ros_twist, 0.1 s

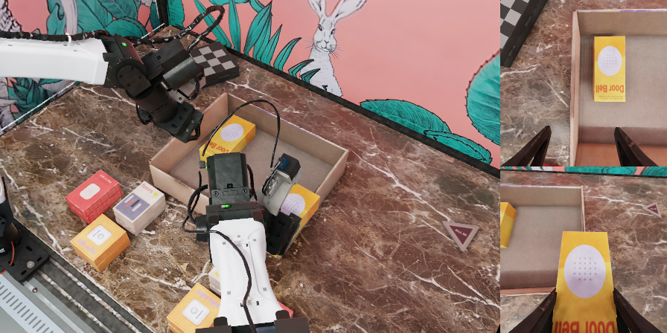R 297 -141 131, 70 -3 -72, -1 -100 4, 61. L 372 158 117, 43 4 -90, 5 -100 -3, 76. Camera -98 -377 813, 52 39 -76, 60 -80 0

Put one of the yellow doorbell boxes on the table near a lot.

right_twist: {linear: {x: -0.150, y: -0.251, z: 0.001}, angular: {x: 0.02, y: 0.01, z: -0.06}}
right_gripper: {position: 0.054}
left_twist: {linear: {x: 0.219, y: -0.097, z: -0.015}, angular: {x: 0.01, y: 0.42, z: 0.03}}
left_gripper: {position: 0.076}
